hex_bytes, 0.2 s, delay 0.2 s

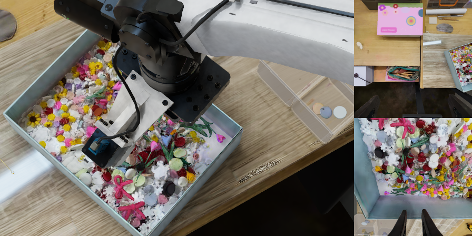R -8 765 277, 1 100 3, -76 -1 65, 22. L -284 531 86, -24 89 39, 86 1 51, 95. Camera 844, 0 95 31, 100 0 0

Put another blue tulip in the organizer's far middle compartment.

80A7F886680E7FE7FFC23800800800800800800000
